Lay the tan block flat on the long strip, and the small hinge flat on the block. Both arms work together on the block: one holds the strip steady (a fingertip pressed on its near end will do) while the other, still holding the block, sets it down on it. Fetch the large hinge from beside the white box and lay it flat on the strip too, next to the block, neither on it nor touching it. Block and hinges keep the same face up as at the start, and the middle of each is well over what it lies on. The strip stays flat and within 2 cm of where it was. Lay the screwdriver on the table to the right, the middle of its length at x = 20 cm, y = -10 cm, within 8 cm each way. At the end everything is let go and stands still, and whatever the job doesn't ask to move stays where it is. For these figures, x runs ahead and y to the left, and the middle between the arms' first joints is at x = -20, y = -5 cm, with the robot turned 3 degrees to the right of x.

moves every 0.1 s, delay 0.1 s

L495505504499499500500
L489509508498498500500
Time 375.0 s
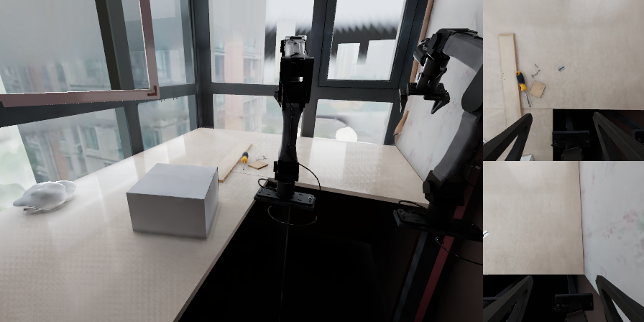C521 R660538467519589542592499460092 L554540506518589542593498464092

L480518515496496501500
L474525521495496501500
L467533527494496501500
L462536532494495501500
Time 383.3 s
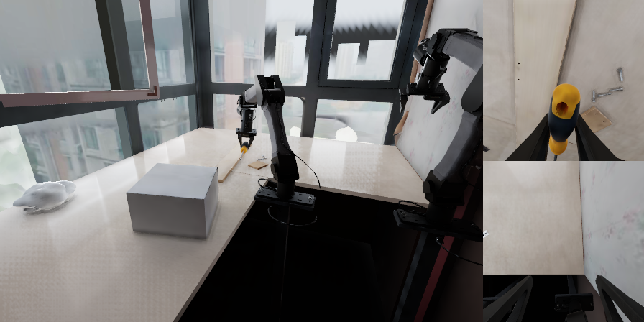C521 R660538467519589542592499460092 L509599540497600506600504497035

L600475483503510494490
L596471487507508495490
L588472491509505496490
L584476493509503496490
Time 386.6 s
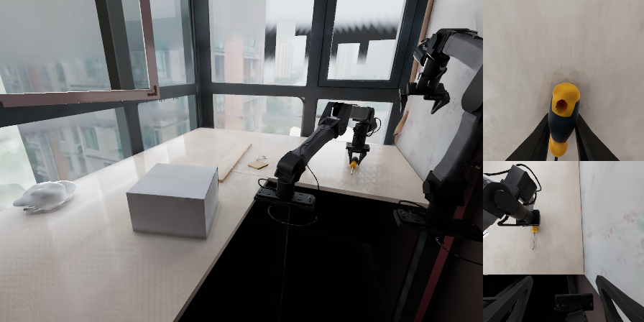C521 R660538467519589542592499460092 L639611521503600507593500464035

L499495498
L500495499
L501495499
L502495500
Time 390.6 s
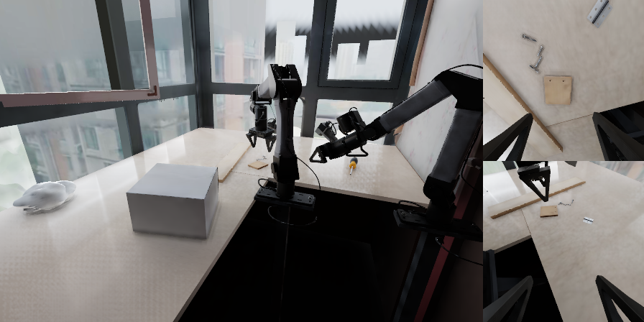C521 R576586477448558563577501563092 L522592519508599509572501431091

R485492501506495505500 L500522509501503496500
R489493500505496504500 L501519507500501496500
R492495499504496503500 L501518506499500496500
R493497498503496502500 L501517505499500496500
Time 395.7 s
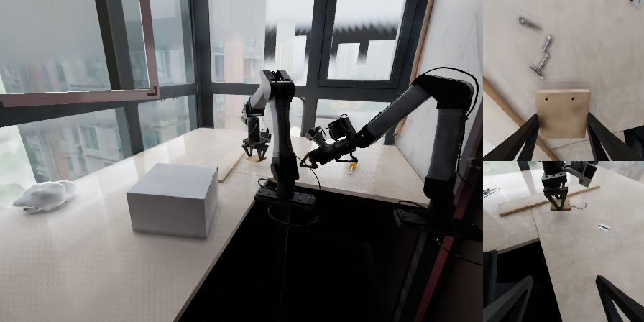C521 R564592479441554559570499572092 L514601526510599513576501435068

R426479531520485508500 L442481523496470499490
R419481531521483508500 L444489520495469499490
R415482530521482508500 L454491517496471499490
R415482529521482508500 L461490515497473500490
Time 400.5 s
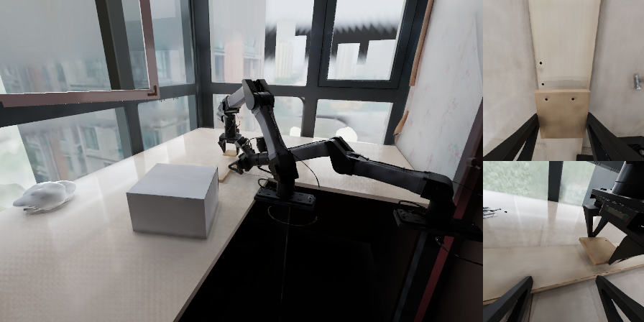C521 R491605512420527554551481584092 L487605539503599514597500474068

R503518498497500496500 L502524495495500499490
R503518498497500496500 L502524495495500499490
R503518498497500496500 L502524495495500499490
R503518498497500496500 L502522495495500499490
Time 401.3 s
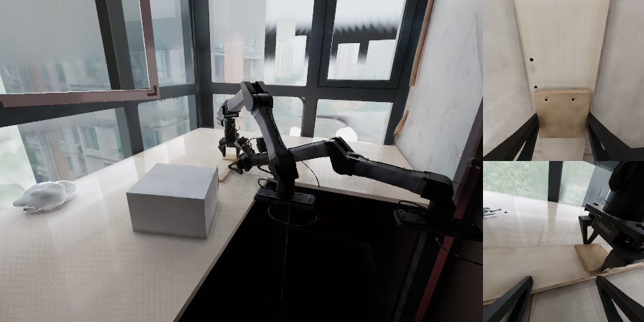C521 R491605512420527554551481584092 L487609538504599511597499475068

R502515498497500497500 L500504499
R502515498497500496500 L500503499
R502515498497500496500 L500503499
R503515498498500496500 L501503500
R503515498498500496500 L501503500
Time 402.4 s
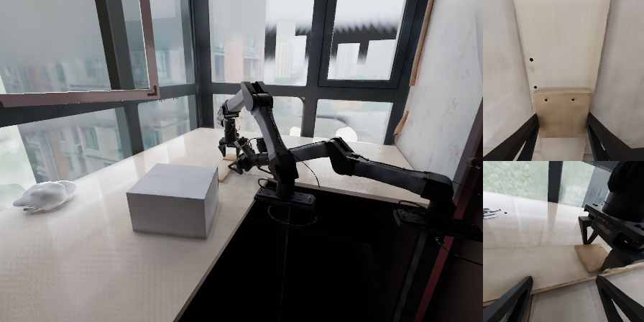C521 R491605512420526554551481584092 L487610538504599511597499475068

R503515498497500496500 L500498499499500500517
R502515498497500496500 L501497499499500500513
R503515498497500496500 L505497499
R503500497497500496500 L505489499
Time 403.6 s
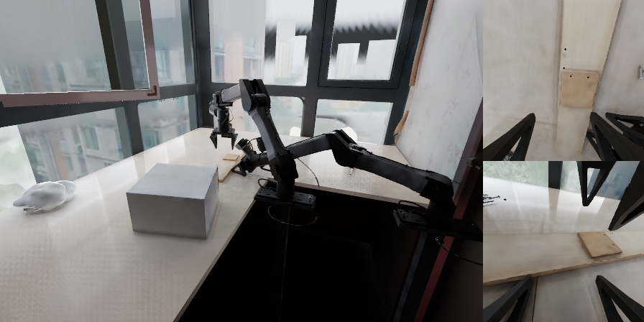C521 R496609509424540551549484586092 L472594532501599512599501488083

R508431498508499508500 L440480442498482498500
R512428497508499510500 L447487441498483499492
R516427497509499511500 L450491439499484499492
R522424495510499512500 L452492437499484500488
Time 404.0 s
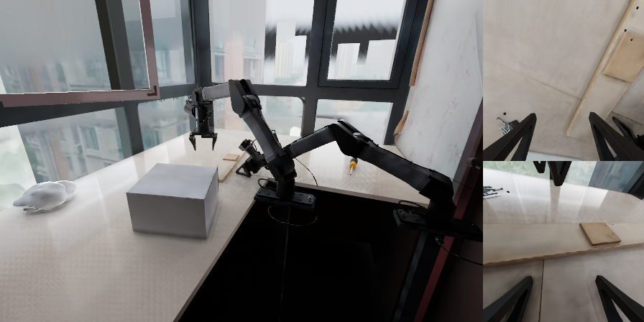C521 R502609504426545550548484586092 L451592513498599511599501511076

R527421492511499514500 L453494435499484501493
R535419490511499514500 L453496435499485501489
R540415490512500516500 L453496437500485502493
R545413490513500517500 L454494443501487503490
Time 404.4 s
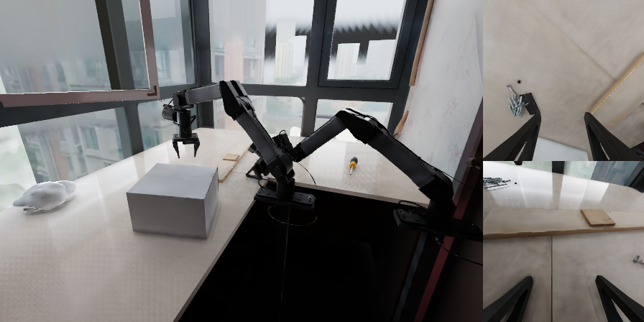C521 R516609495428550548548484587092 L435594491496600509595501532062

R546409488514499518500 L457492447501488503494
R552403493510506518500 L463490456501491503493
R558396499507512517500 L471489462500492502500
R563389504504518518500 L482490471500495501495
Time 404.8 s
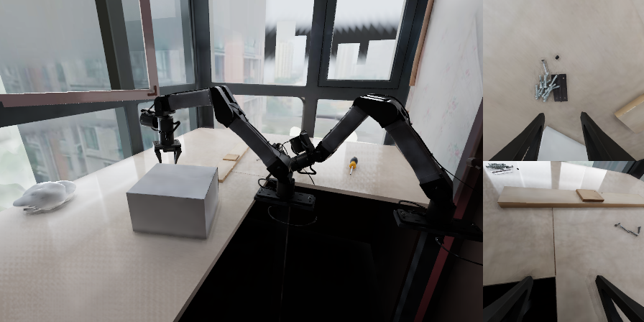C521 R539610484434558548550487586092 L421596475491599509589504546053

R566381509503524519500 L489490477500496500500
R568379511503527519500 L496489486
R571387509501528517500 L498488491
R574398505500531514500 L501487495
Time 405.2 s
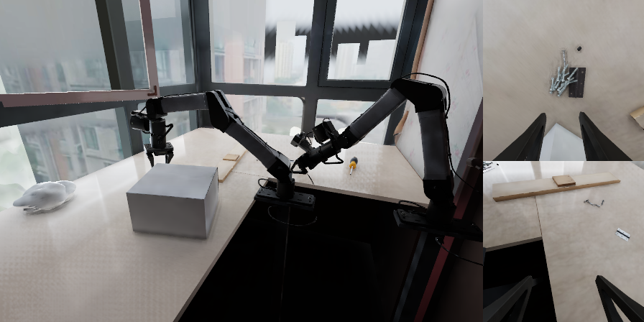C521 R564594480447564555568493573092 L417597470490599508587504549051

R578407502499534511500 L502487496
R574414499500535509500 L502487496
R570419498501536508500 L502488496
R558425500504532508500 L502488496
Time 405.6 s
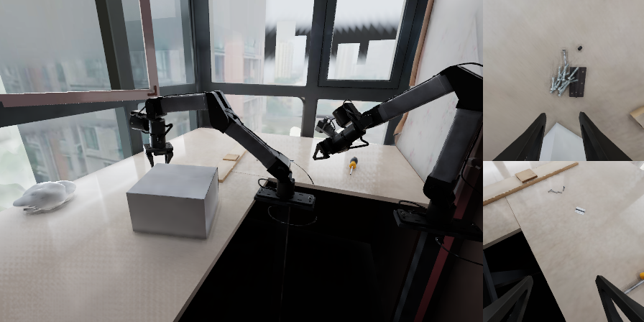C521 R588583476469574560586495550092 L417596470491599508587504549051

R546424505507528510500 L502490497
R529424511512521512500 L502493498
R517426514515516514500 L502496499
R506430517517511516500 L501498501
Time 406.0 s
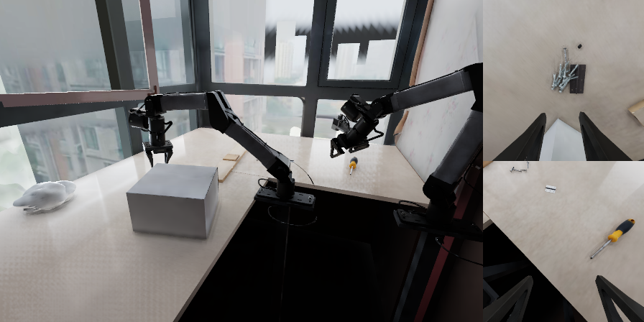C521 R601581472488581557594491533092 L418594468491599508587504549051

R499431519519509517500
R495429522521507518500
R492428524522506518500
R490427525523505519500
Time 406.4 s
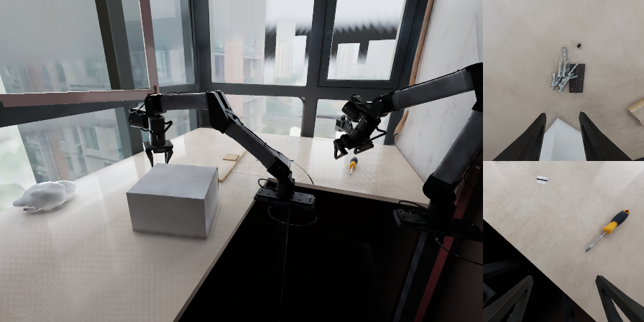C521 R603582471491583554595490531092 L418594468491599508587504548051

R490427525523505519500
R490432523522505518500
R491444519519503515500
R492462514514502511500
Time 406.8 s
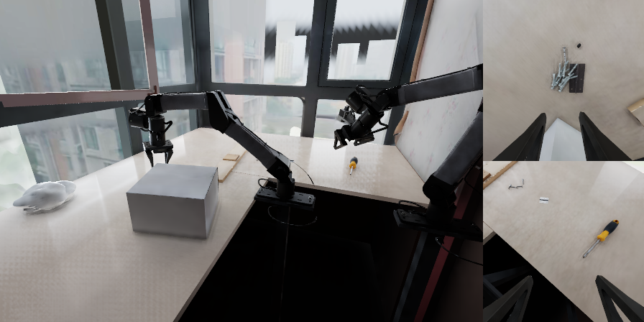C521 R602569475486575565597496526092 L418594468491599508587504548051

R494478510509501507500
R495488507505500504500
R496492505504499503500
R497495503
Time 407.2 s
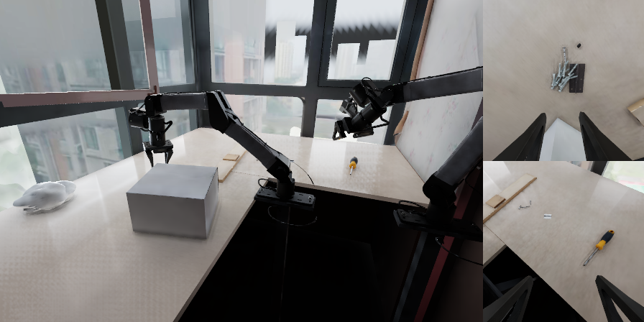C521 R601564477483570570597499525092 L418594468491599508587504548051

R498497501
hold
R499502498
R500503498
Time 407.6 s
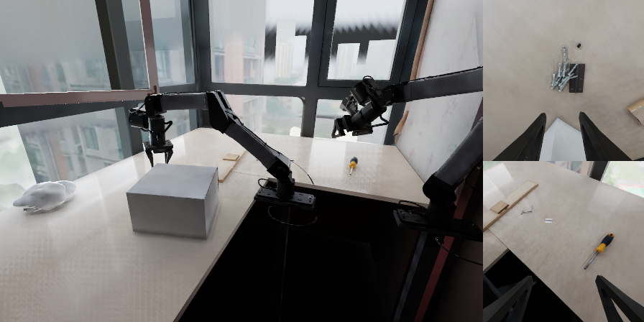C521 R601563478482568571597501524092 L418594468491599508587504548051

R500504498
R500504498
R500504498
R500504498
R500504498
R500504498
R499504498 L504501504499500499500
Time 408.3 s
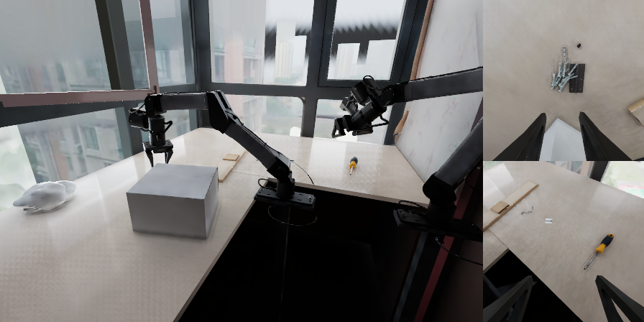C521 R601562478482567572597500525092 L418594468491599508587504548051

R499504498 L509503507497499497500
R500503499 L515508512495499495500
R500502499 L520513516492499492500
L520523514492499491500
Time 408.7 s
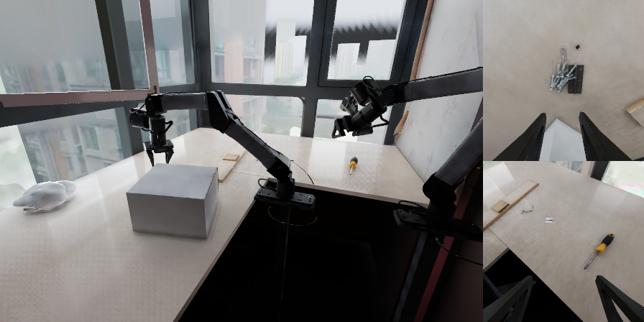C521 R601563477481568571597500525092 L419594471492599508587503549051

L517533507492499490500
L511541498493498491500
L509548493493497492500
L505545493494498495500
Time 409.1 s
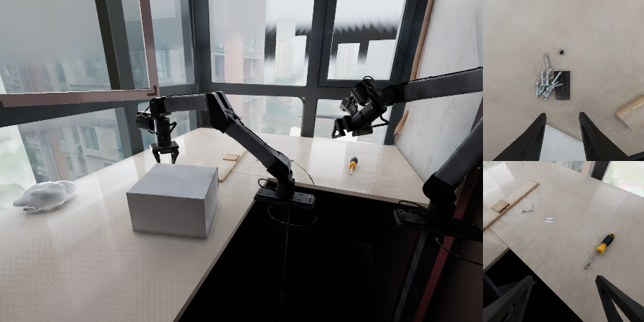C521 R601563477481568571597501525092 L424601475500600505588498548051

L500539494495498498500
L496531495496498500500
L495528496496498501500
L497526495495498500500
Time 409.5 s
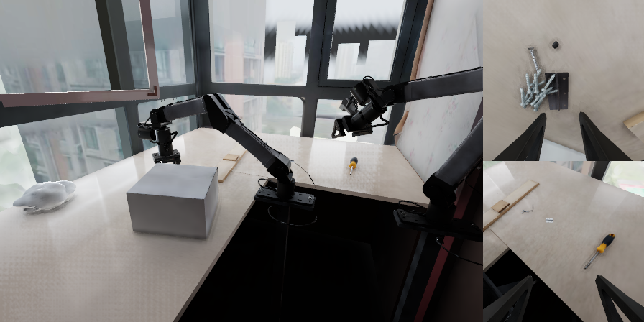C521 R601563477481568571597501525092 L424608475501600505588497548051

L498525495495498499500
L499520494495499499500
L501519494495499498500
L502517493495499498500
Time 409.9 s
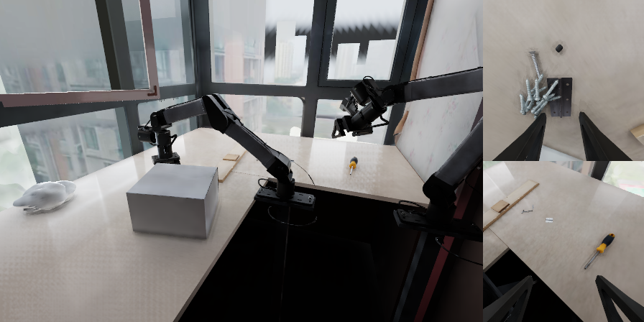C521 R601563477481568571597501525092 L423610475499600505587498548051

L502516493495499498500
L503516493495499498500
L503515494495499498500
L503513495496499498500
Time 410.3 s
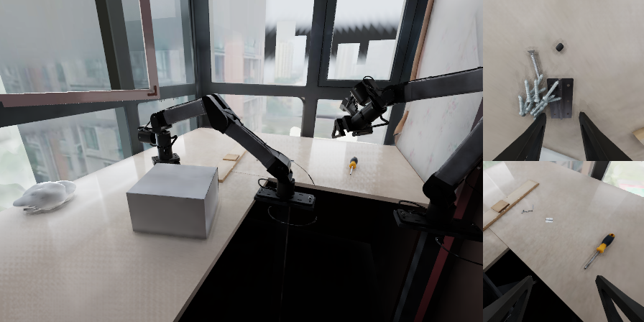C521 R601563477481568571597501525092 L424612474500600504587499549051

L502510496497499498500
L501505498
L501503499
L501503499
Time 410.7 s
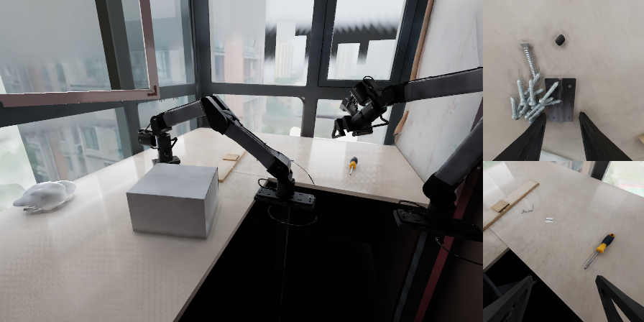C521 R601563477481568571597500525092 L424613474500600502587499549051

L501503499
L501503499
L501503499
L501503499
L501503499
L501503499
L501503499
L501503499
L501503499499500499475
L500503499499500499475
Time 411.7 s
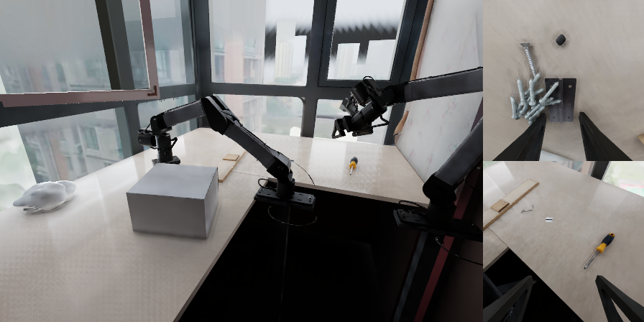C521 R601563477481568571597500525092 L424613474501600501587498549039

L499503499499500500486
L499502499500500500491
L499502499500500500491
L499503499500500500491
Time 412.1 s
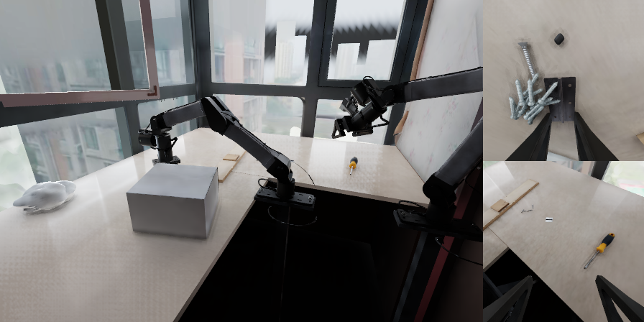C521 R601563477481568571597500525092 L424613474501600501587498549035

L505500502
L510496505
L516493508
L521489511
L526479514501502498490
L529470515502504497490
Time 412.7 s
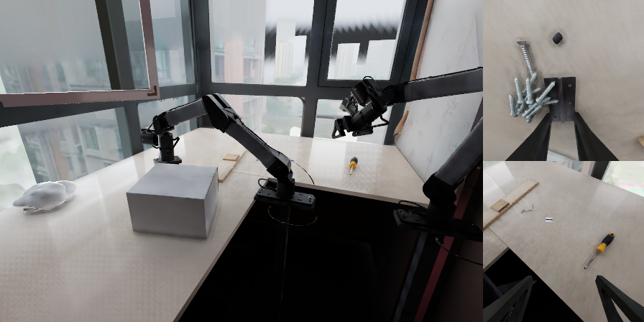C521 R601563477481568571597500525092 L426613474499600498587502550035

L533455518503506498490
L537440520503508498490
L548433529504515500490
L556429538505522502490
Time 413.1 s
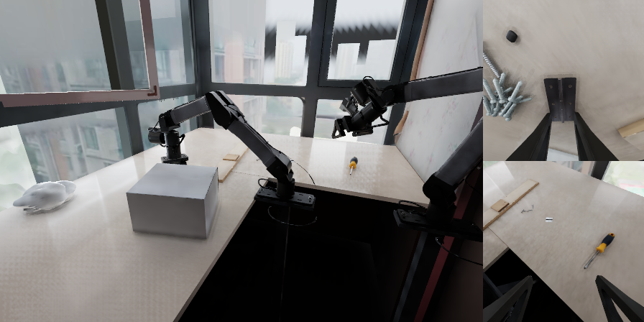C521 R601563477481568571597500525092 L434609479504600496590498544034

L567438544506529502490
L572449549506534502490
L573461548506535502490
L570467548507535502490
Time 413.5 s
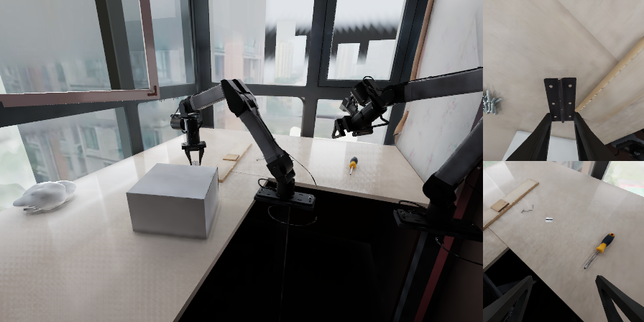C521 R601563477481568571597500525092 L456600493505600493599496515034

L560470546509534503490
L553471543510533504490
L539482533510524504490
L528493524510516503490
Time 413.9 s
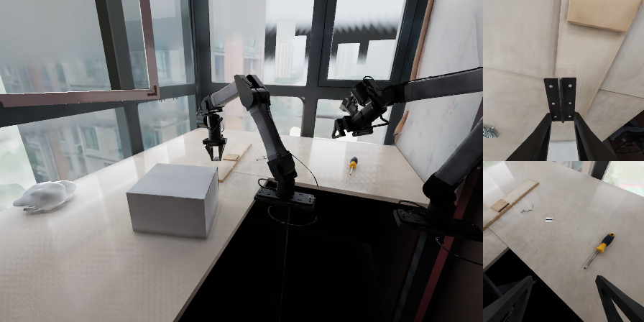C521 R601563477481568571597500525092 L475601506504600491598494482034

L514499515510508503490
L504500511511504503490
L500496511511503504490
L498493511511502503490
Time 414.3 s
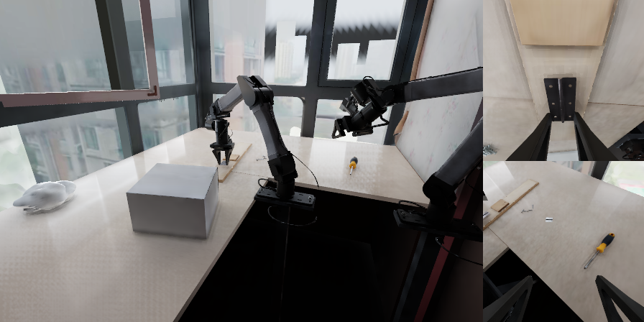C521 R601563477481568571597500525092 L479608507504600491597494477034

L499487511510502503490
L499484510509502502490
L500483510509503502490
L500483509509502502490
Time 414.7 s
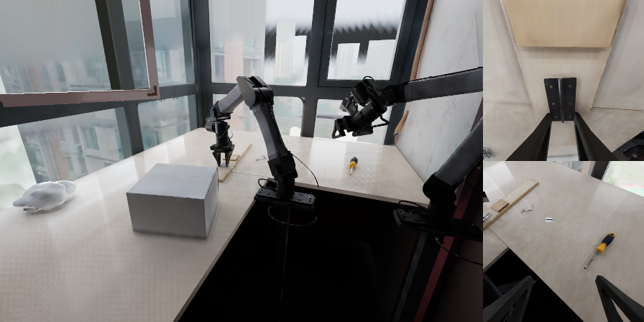C521 R601563477481568571597500525092 L478609508502600493597496477034

L501483508508502501490
L502482506507502501490
L502483507507502501490
L502483506507502501490
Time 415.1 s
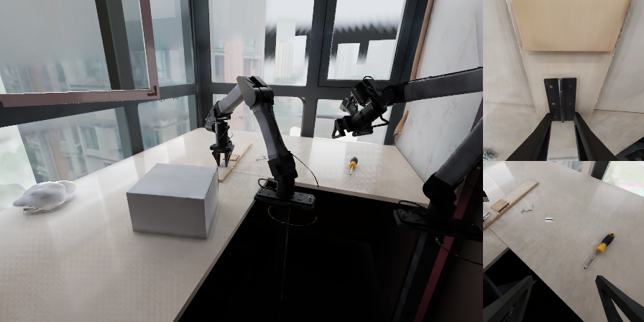C521 R601563477481568571597500525092 L478609508502600494597497476034

L502484506506501500490
L501490504504501500490
L502497502
hold
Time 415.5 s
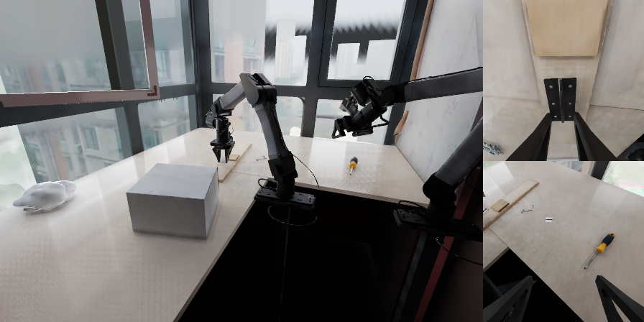C521 R601563477481568571597500525092 L478604510501600500597499474034

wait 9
L500505499
L500509499
L500513499
L500517500
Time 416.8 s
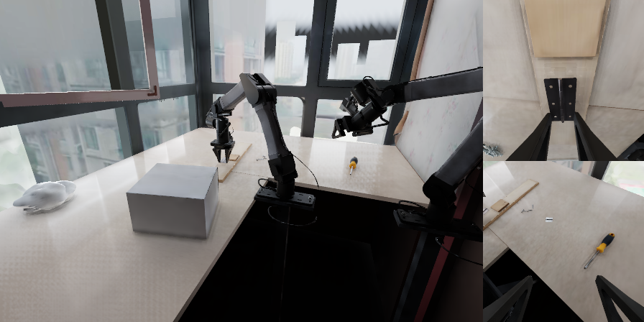C521 R601563477481568571597500525092 L479605510501600500597499474034

L499517501
L498516501
L498514501
L499513501
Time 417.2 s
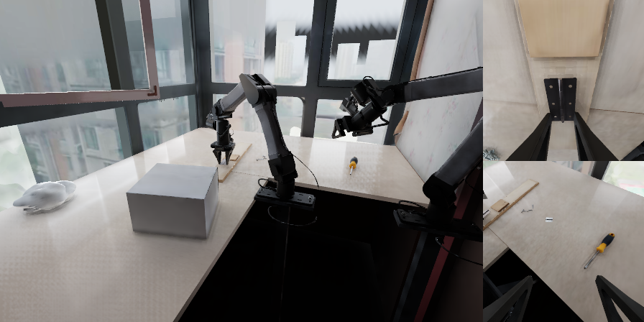C521 R601563477481568571597500525092 L479607510500600501597500474034

L499511500499499499517
L500510499498499499517
L500510499498499499512
L500509499
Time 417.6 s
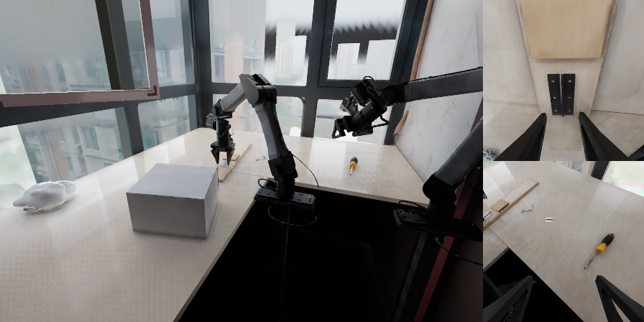C521 R601563477481568571597500525092 L478607510500600501597500474050

L500501499
L500493499
L501478500
L502464500
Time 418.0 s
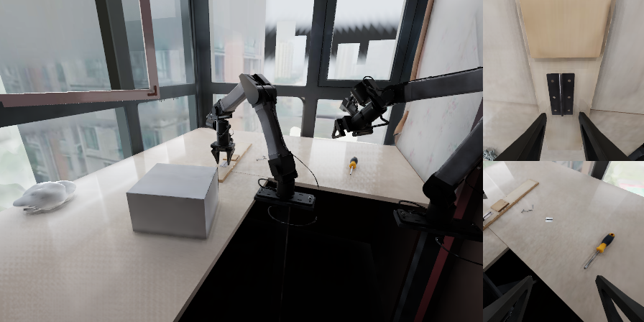C521 R601563477481568571597500525092 L479606510501600501597499474050

L518459506500496499500
L537459509501493498500
L561470515503490497506
L575480521505487496506
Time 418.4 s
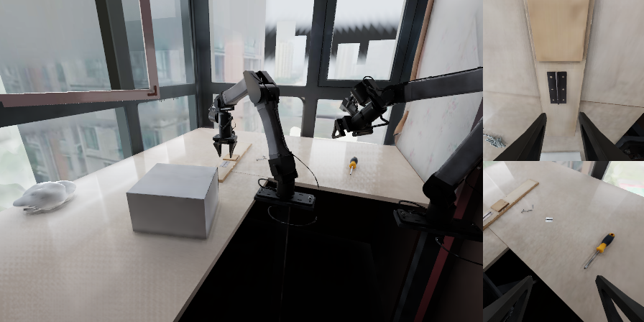C521 R601563477481568571597500525092 L486596514500600503597501476052

L582493520505483495507
L581501521505480494500
L576502525506478496506
L574500529508477497500
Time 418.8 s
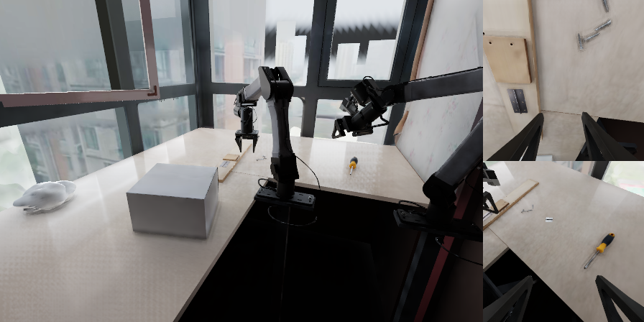C521 R601563477481568571597500525092 L513595519504600504599496484060

L573498532509476497506
L574497532510476497500
L571497532510476496506
L569499530510476496500
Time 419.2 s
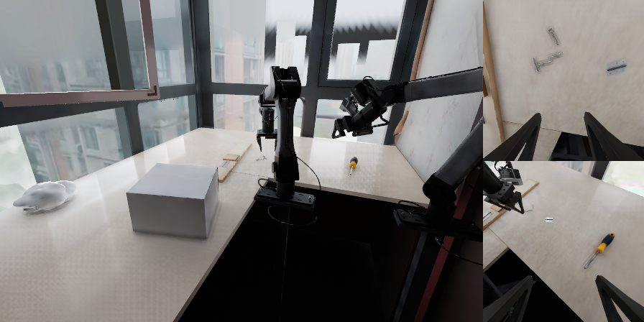C521 R601563477481568571597500525092 L539595526505599510600495498067

L561501529509477496505
L553503529508478497500
L539509528505481499500
L530514527503485501500
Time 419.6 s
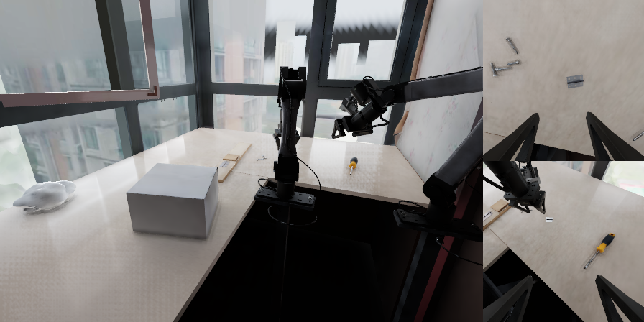C521 R601563477481568571597500525092 L559596530508598515599490512072

L515516523501488502500
L505515519501491503500
L499509516502493504500
L498504515503495504500
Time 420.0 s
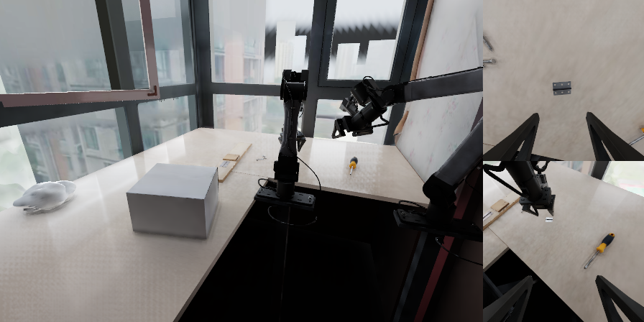C521 R601563477481568571597500525092 L563601531508599512598490519072

L498501516504496504500
L499501515504497503500
L498503514504497503500
L498503513503498503500
